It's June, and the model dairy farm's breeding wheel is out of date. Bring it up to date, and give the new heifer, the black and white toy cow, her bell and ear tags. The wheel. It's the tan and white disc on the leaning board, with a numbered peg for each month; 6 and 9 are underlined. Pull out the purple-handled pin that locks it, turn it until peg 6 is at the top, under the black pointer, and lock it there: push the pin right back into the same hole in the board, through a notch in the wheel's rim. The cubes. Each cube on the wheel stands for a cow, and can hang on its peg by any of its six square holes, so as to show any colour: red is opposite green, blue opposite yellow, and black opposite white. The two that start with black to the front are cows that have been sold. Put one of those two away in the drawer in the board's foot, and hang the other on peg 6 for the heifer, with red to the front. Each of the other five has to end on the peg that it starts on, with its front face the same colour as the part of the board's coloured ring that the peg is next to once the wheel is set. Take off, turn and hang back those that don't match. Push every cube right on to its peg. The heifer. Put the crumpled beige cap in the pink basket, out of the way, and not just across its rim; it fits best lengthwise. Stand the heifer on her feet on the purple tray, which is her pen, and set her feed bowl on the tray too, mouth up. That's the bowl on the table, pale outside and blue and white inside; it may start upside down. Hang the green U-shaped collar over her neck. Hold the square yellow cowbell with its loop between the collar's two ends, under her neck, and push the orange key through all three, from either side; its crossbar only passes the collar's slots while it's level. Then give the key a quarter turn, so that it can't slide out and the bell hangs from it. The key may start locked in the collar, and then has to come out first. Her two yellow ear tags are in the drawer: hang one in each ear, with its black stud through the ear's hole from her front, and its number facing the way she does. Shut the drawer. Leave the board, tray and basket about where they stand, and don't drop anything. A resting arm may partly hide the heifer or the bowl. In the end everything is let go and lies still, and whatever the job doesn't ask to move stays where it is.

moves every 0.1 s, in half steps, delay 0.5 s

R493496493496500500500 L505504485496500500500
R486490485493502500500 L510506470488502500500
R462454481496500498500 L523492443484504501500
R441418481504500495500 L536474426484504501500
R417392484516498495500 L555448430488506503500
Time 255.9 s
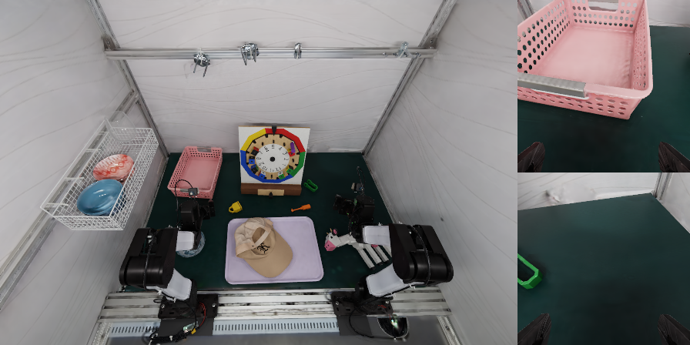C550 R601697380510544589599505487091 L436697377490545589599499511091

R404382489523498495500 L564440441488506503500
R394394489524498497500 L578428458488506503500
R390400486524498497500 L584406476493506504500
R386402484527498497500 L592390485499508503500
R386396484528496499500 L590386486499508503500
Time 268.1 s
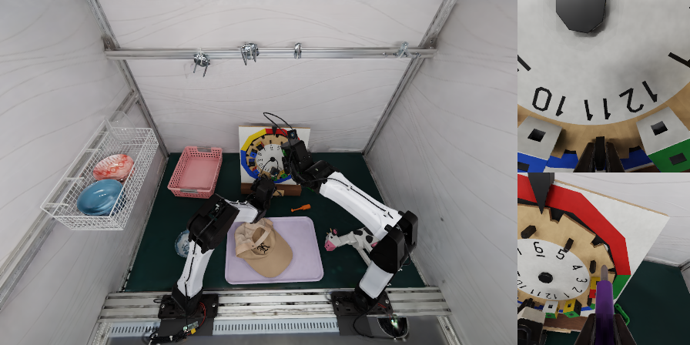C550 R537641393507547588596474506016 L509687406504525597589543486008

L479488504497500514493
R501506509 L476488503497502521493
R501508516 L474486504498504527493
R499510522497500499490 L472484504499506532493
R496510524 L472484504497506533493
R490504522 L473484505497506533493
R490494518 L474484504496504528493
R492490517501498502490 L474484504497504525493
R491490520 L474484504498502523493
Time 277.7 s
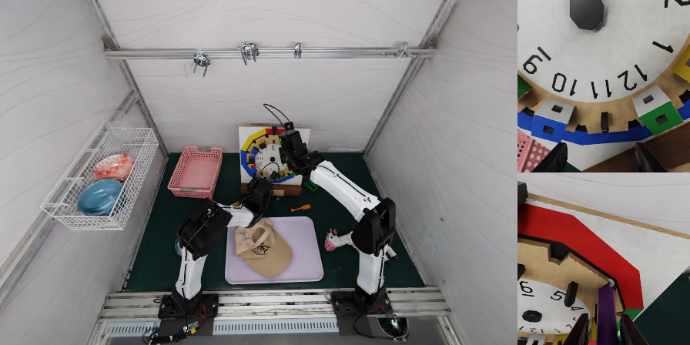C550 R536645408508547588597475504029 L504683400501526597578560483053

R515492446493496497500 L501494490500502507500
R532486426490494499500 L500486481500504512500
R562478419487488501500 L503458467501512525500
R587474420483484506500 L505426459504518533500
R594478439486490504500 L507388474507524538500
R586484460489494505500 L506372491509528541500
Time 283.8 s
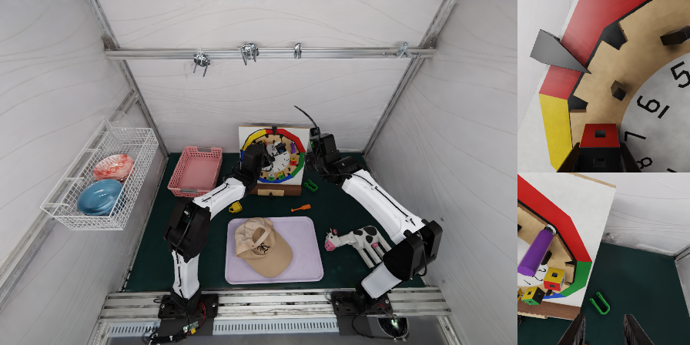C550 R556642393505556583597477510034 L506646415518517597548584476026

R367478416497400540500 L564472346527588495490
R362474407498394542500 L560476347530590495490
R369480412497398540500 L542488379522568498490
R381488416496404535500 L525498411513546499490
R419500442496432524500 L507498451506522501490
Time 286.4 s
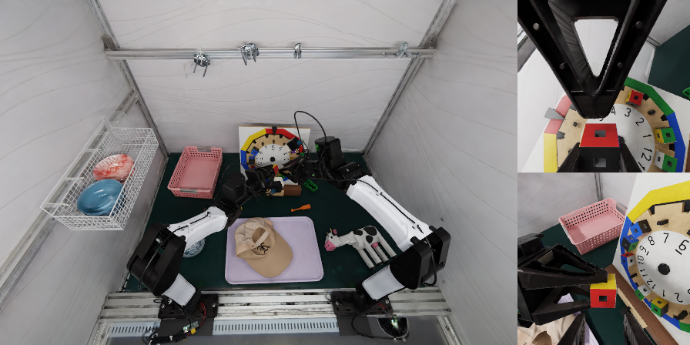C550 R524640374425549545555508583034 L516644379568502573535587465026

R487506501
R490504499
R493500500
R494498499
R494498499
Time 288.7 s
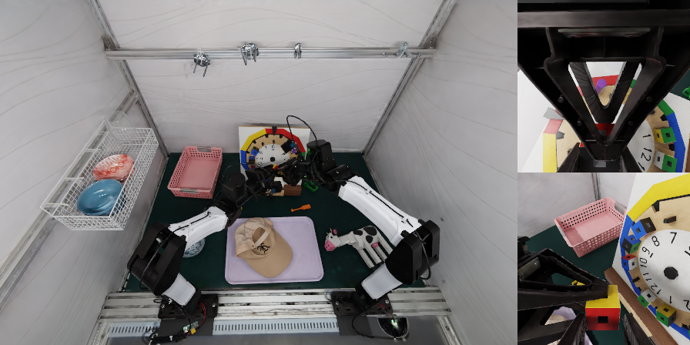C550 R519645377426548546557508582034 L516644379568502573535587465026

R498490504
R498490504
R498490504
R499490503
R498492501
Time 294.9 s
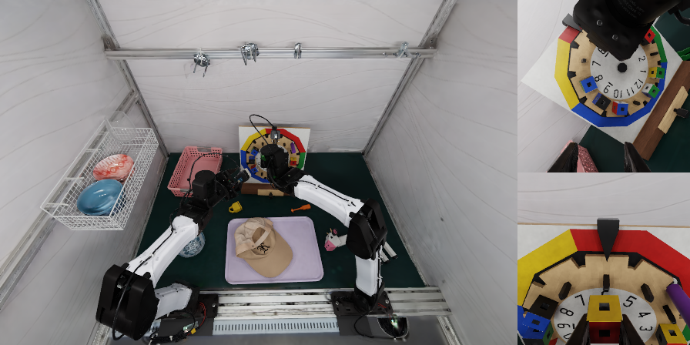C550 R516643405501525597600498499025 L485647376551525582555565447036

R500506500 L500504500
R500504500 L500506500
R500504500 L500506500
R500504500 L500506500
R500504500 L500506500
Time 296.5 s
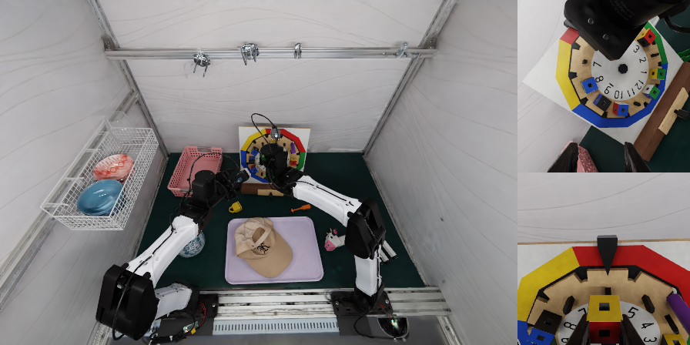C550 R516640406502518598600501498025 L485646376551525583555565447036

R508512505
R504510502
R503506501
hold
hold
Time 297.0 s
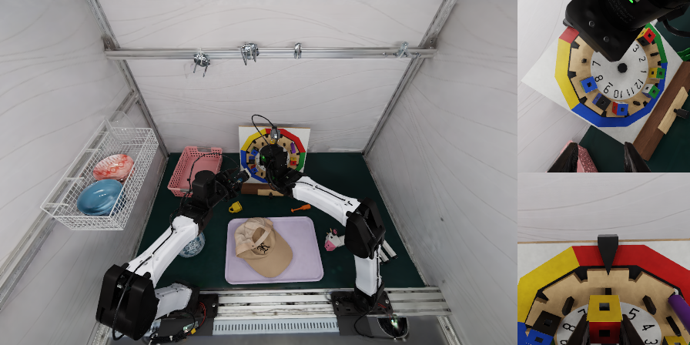C550 R516641407503517598600500497025 L485647376550525583555564447036

hold
hold
R501500502
R500500504
R501502509497500499490
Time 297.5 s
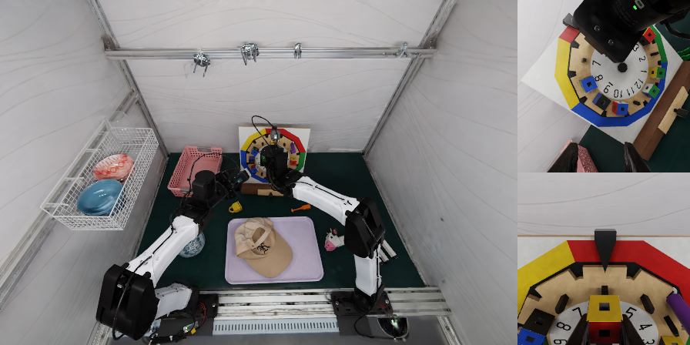C550 R517643408503518598600498497026 L485647376550525583555564447036

R501504513
R500500514
R501500516
R501500516
R501500516
R501500516
R501500516
R502500515
R502500515
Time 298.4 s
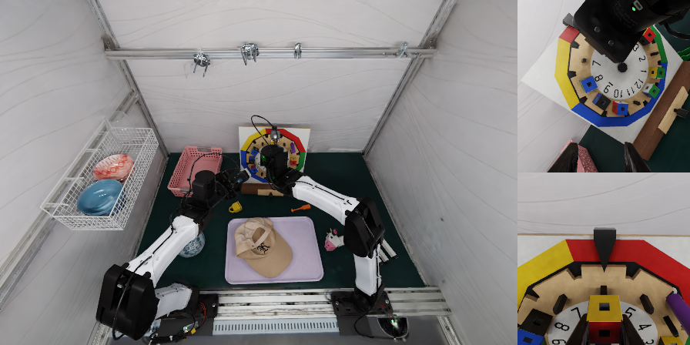C550 R517643408503519598600497497026 L485647376550525583555564447036

R502500515
R502500515
R502500515
R502500515
R502500515
R502500515
R502500515
R501500509
R499498503
R498498501
R498496497
R496494490500498500490
R496494490
R496494490
R496494490
R496494490
R499494491
R500494493
R503492493
R501488494
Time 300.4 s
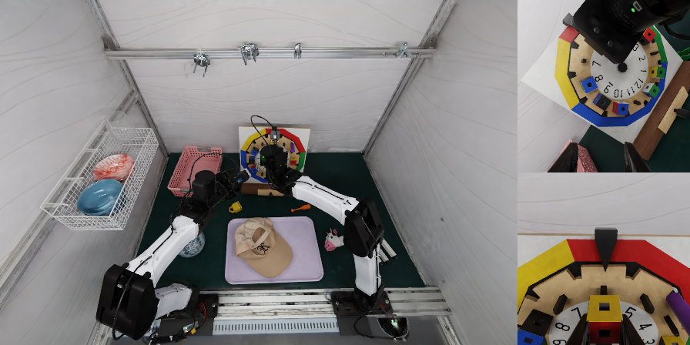C550 R517643408503519598600497497026 L485647376550525583555564447036

R501486494
R502484496
R501484497
R499488498
R497494499
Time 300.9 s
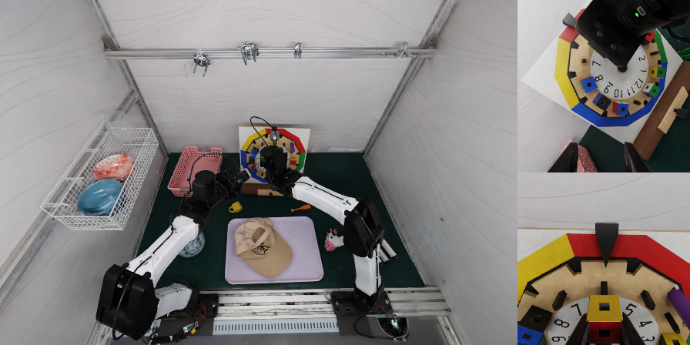C550 R517644407503520598600496497026 L485647376550525583555564447036

hold
hold
hold
hold
R498498504
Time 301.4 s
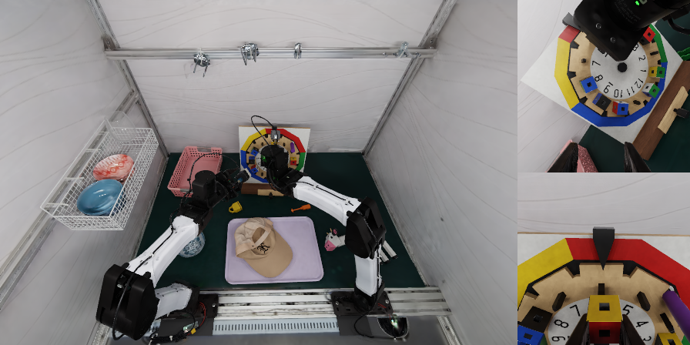C550 R517643407503519598600497497026 L485647376550525583555564447036

R500496507
R500496507
R500498507
R500500507
R501502506
R500502507
R500502507
R500502507
R499504506
R498508504
R499510503
R499510503
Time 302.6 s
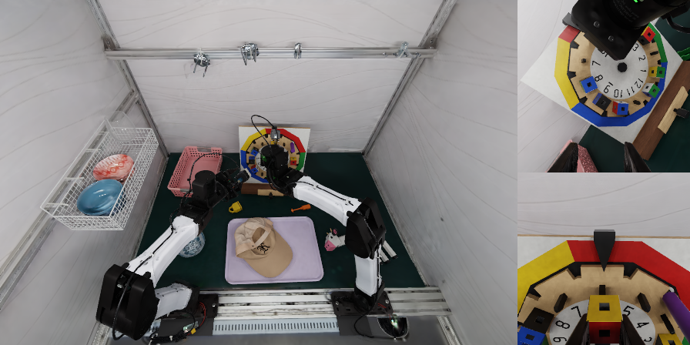C550 R517642407503519598600497497026 L485647376550525583555564447036

R499510503
R499510503
R501512506
R503512508498502497490
R503508508
R504504507
R507500503
R507498503
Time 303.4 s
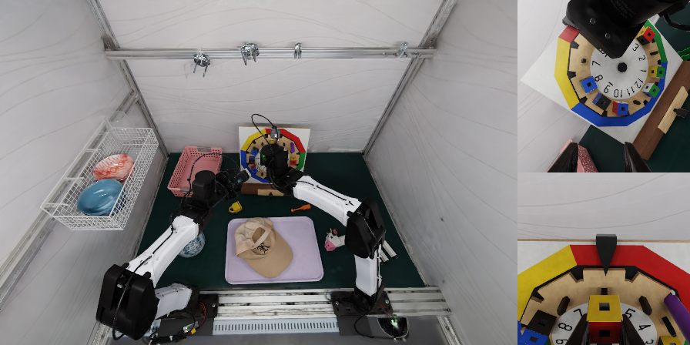C550 R516641407502518598600498498026 L485647376550525583555564447036

R507498503
R507498503
R507500503
R506500501
hold
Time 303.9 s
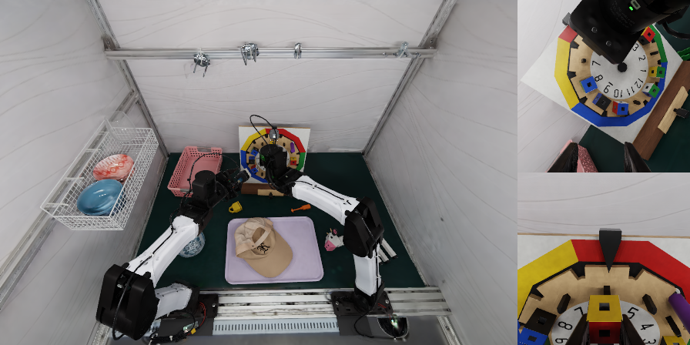C550 R516643408502519598600497498026 L485647376550525583555564447036

hold
hold
R502502503
R501502506
R502504511
R501504513
R501502509
R501502506
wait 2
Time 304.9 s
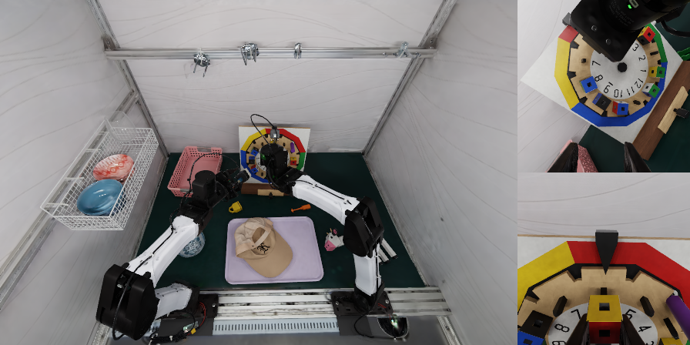C550 R517643408503519598600496497026 L485647376550525583555564447036

hold
hold
hold
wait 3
R500504504
R499504510498498501490
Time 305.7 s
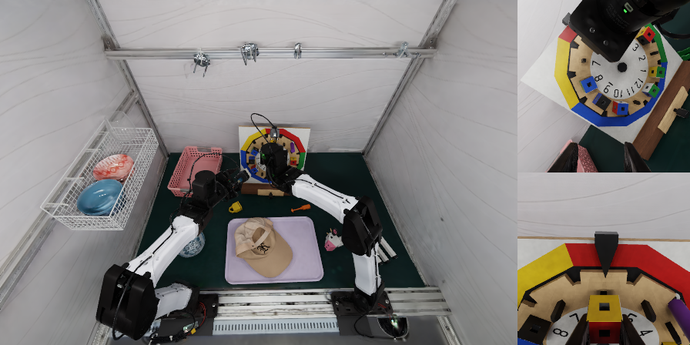C550 R517643410503519598600496497026 L485647376550525583555564447036

R500506514
R499506517
R498506515
R500506514
R500506512
R500504507
R500504507
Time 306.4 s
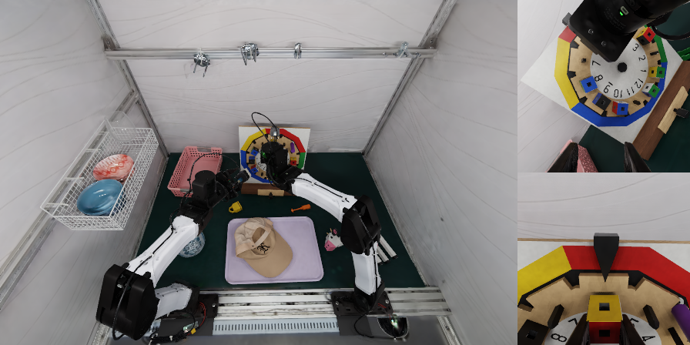C550 R517643412503519598600497498025 L485647376550525583555564447036

R500504507
R500504507
R500504507
R500504507
R501504506
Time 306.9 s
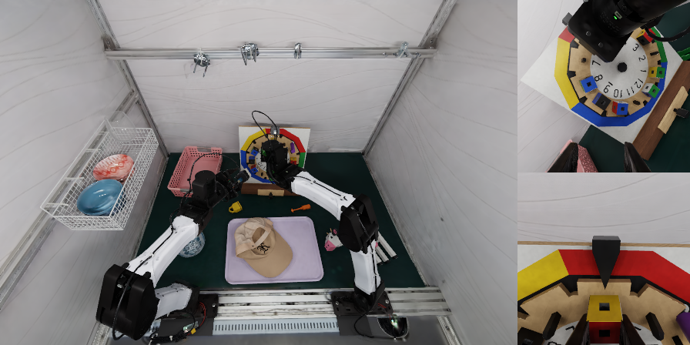C550 R517643413503520598600497498025 L485647376550525583555564447036

R501504506
R501504506
R501504506
R501504506
R501504506
R501504506
R501504506501502502514
R501504506501502502510
R500504504500502500506
R491494489
R488484484
R490484485
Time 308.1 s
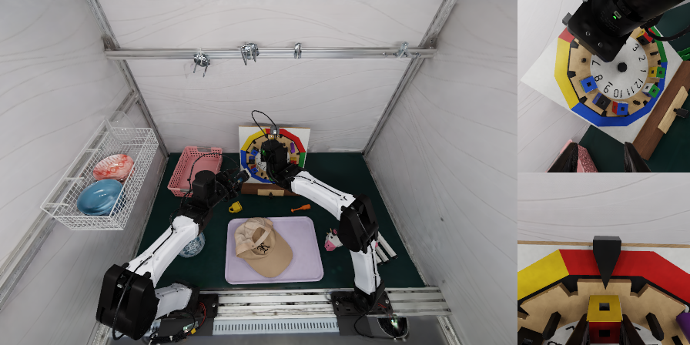C550 R517643414503520598600496498028 L485647376550525583555564447036

R494484487
R494482480
R497480473503502501500
R505474455505502504500
R512470436506504506500
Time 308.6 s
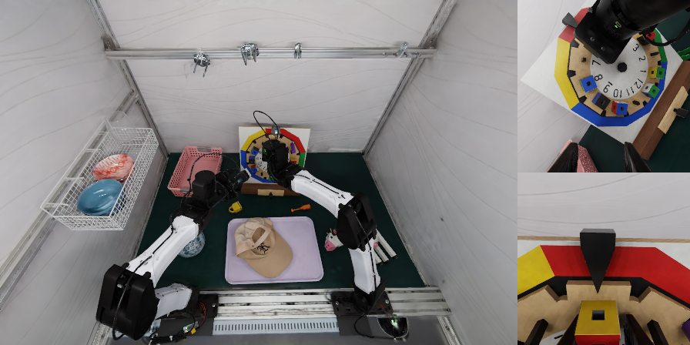C550 R519646416504521598600496497035 L485647376550525583555564447036

R523474420511502510500
R528474416517502513500
R547496428520500513500
R558510442524500516500
R572530460526498512500
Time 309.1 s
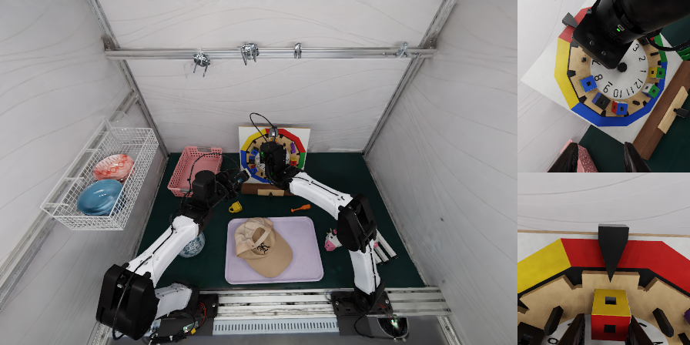C550 R517646411504521598600495498035 L485647376550525583555564447036

R576540471527496509500
R578544501523496507500
R575544522521496503500
R557534531513498501500
R540542529503500498500
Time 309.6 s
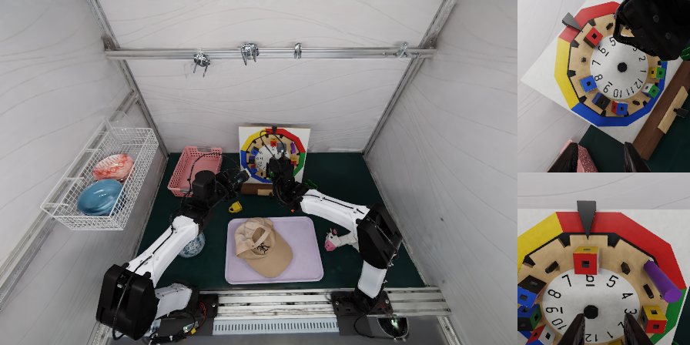C550 R523649397502515599600499499035 L485647376550525583555564447036

R516540518
R507536507497496495500
R504528502497496495500
R506524501498496497500
R506528501495496496500
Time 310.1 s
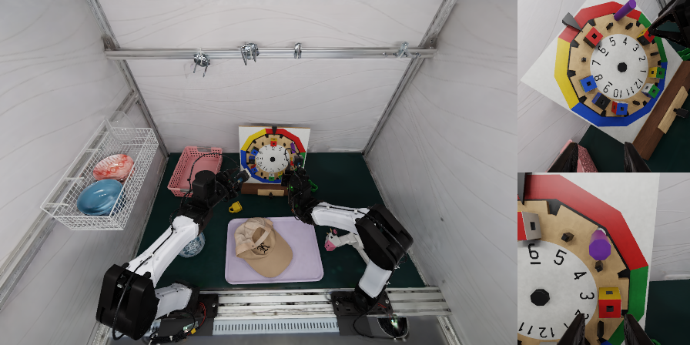C550 R539660398504506600600500495035 L485647376550525583555564447036

R506528501495496496500
R506526501495498496500
R503518501
R500508500
hold
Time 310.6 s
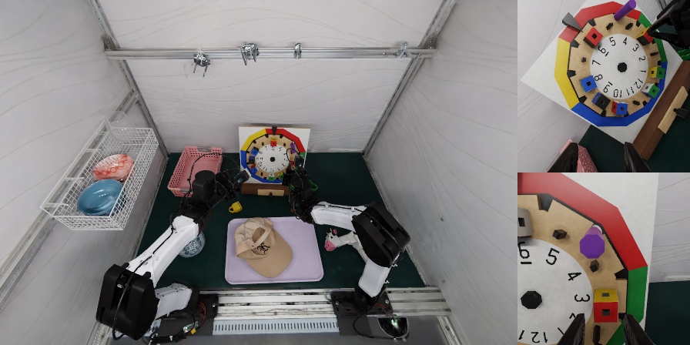C550 R539661399504506600600500496035 L485647376550525583555564447036

hold
hold
hold
R500498504
R499500510501500502500
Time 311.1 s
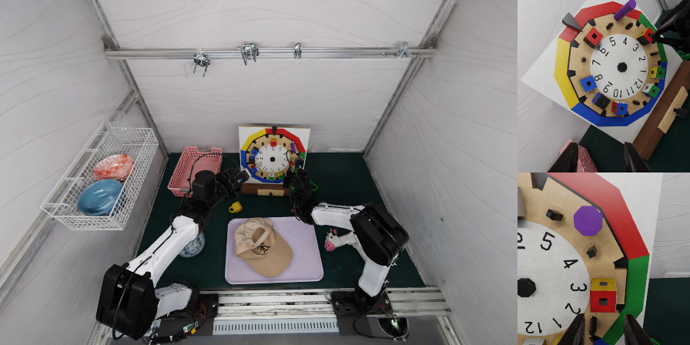C550 R540665399503508600600498498035 L485647376550525583555564447036

R499502522
R496502528
R494494528
R493486526505498504500
R493482523506498506500
R493486523505498504500
R495486522505500504500
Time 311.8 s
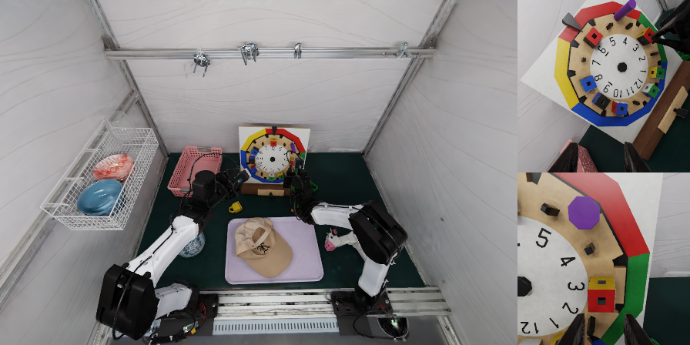C550 R540668401503509600600497497035 L485647376550525583555564447036

R495486522505500504500
R495486522505502504500
R496484517505500504500
R496484512
R495482508
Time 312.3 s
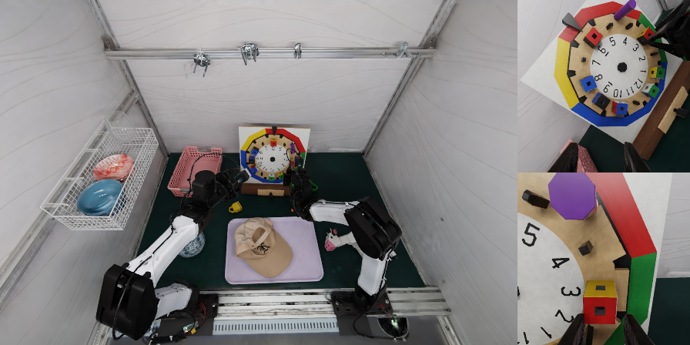C550 R540669405503509600600497497035 L485647376550525583555564447036

R495482508
R494482506
R494482506
R494486506
R498490504
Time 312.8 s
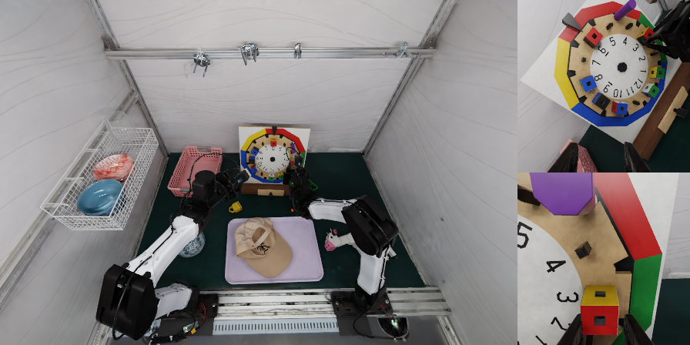C550 R541669407503509600600498497035 L485647376550525583555564447036

hold
hold
hold
R500502500500500500482 L511490495499508484500
R500502500500500500482 L524480492500514469500
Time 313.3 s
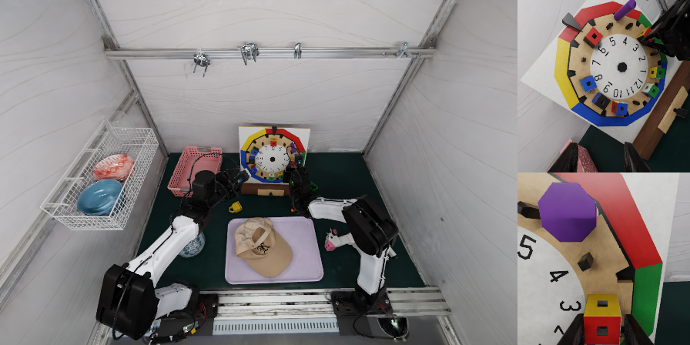C550 R540667408503507600600499497035 L485647376550525583555564447036

R500502500500500500491 L539476480494528445500
R500502500500500500492 L547474473489538426500
R499500494500502500492 L550480466482546419500
R499498487500502500492 L554480462479552417500
R495494470499500503490 L553482457473558423500
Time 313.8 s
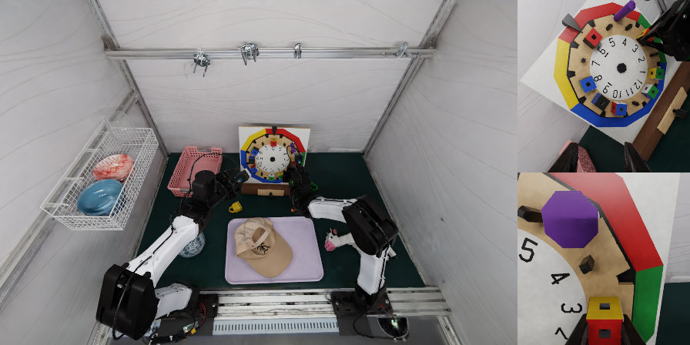C550 R540667408503507600600499497026 L486647376552525582555563446036

R495492454 L551482454469560428500
R483488435499486517490 L547486451465564437500
R471482424497474530490 L548494449461566444500
R457482423492454555490 L546502452458566455500
R440480427487438574490 L544510454456564464500
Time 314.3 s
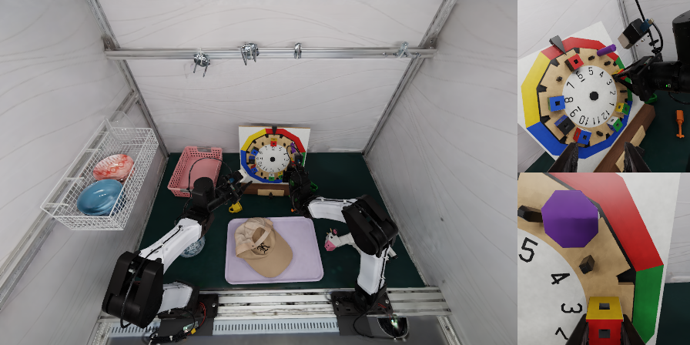C550 R540667408503506600600499497025 L494650371576507564561526425036

R437476429480428585490 L533506470468548475500
R438478428474422590490 L525496484480534484500
R448480429464422586490 L513484494495516492500
R451480425459422582490 L507484500501506494500
R447478420453422579490 L503488501
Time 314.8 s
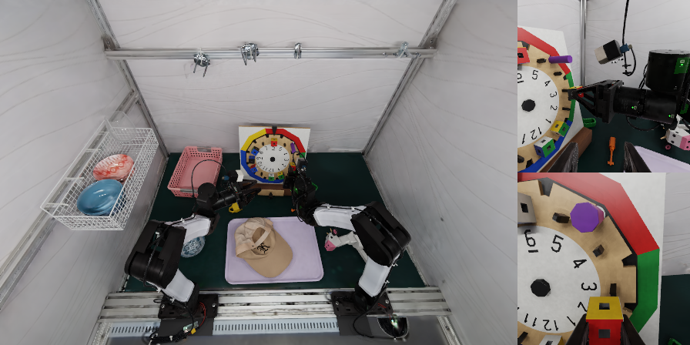C550 R536665396485507599597519513026 L503656366594493534532484407036

R449478414447420573490 L504490502
R453478414441420568490 L504492502
R457474412438420563490 L504492502
R461474411431420555490 L504494502
R462472413429418549490 L504494502
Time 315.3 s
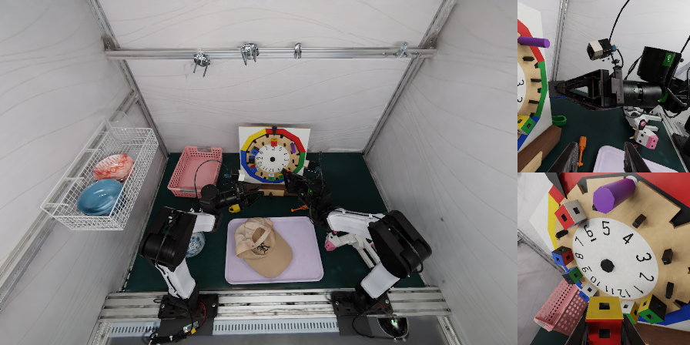C550 R529662388446506584567564538026 L505657365597490524520474406036

R464470419426418539490 L502494503
R464476423421420533490 L501496502
R467482429424424522490
R471484435426428513490
R479486459450448507490
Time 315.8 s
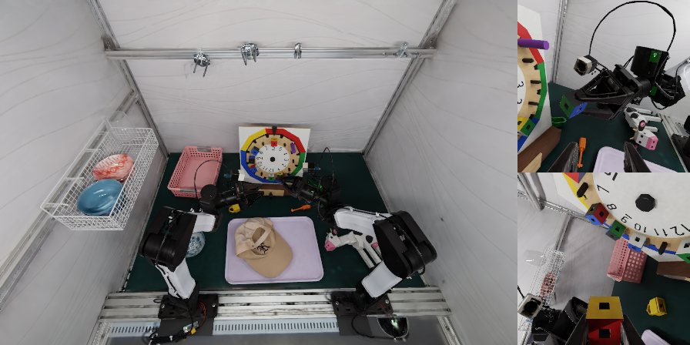C550 R523660376414504551519595526025 L505657365597490523520474406036

R485488476470468505490
R493494485485484502490
R496494490493492500490
R497494492
R497492495
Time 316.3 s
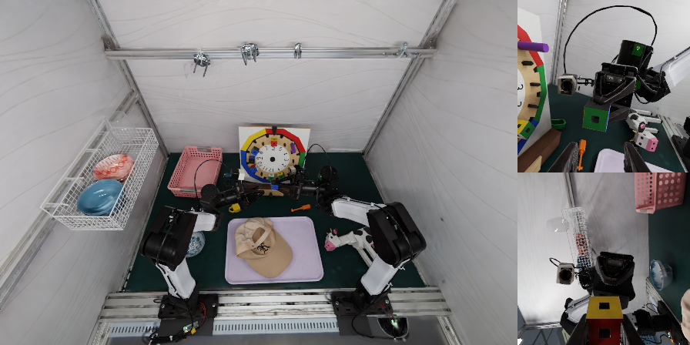C550 R517655368400499509498599486025 L506656365597489523520474405036

R499496494
R499496494
R500496496
R498496497
R498494497
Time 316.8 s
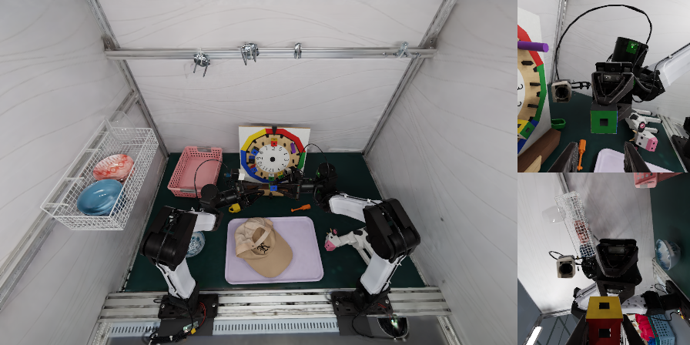C550 R516654366400498499499597477025 L506656365597489523520474405036

R498492497
R501494497
R501492497
R501492497
R501492497
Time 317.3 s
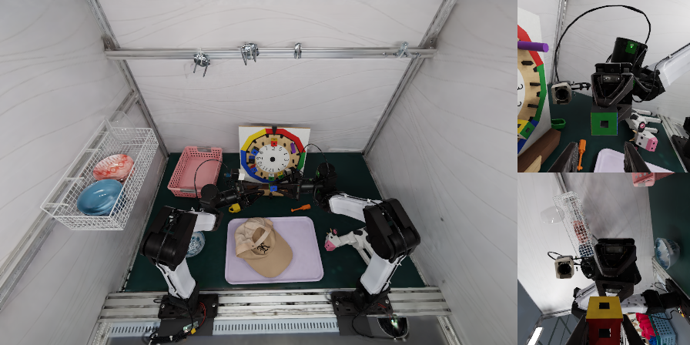C550 R516655366400499499499597475025 L506656365597489523520474405036

R502494499
hold
hold
hold
hold
L509504504498500504500
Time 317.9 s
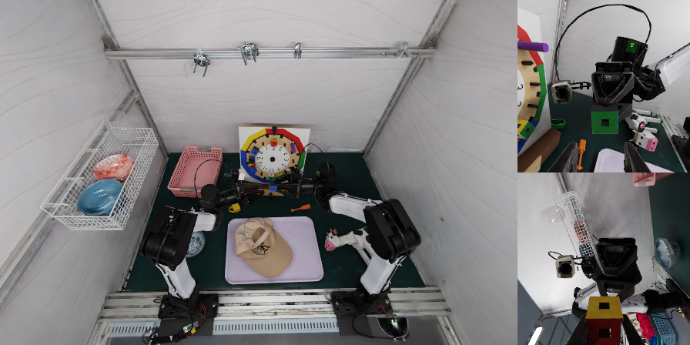C550 R516654366400499499499597475025 L506656365597489523520474405036

L518508506494500506500
L520510506494502509500
L524502501495502508500
L526492500499502506500
L521488499
L512486500
L501490502
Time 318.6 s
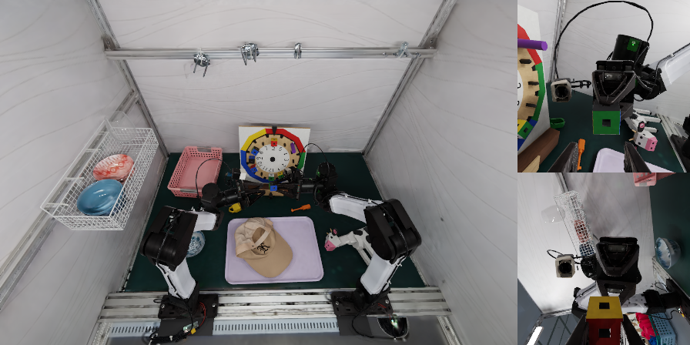C550 R516654366400499499499597476025 L507657366597490522519473406036

L498488501506496501500
L498486501507496500500
L497486499507498500500
L499484498506498499500
L499486498
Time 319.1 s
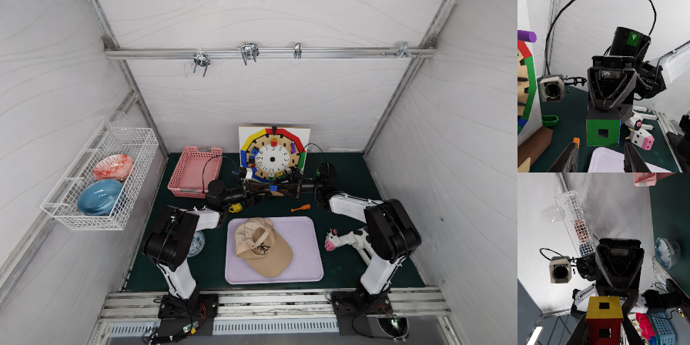C550 R516654366400499499499597476025 L511657366598494519517471406036

L499490498
L500496500
hold
hold
hold
